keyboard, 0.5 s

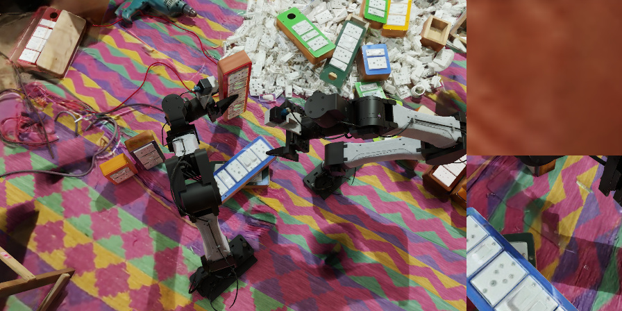R 100 815 322, -78 62 6, 8 -1 100, 94. L -5 876 482, 87 -2 49, 49 5 -87, 44. Camera 1073, 0 95 31, 100 0 0

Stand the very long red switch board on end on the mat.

L> f4 x44
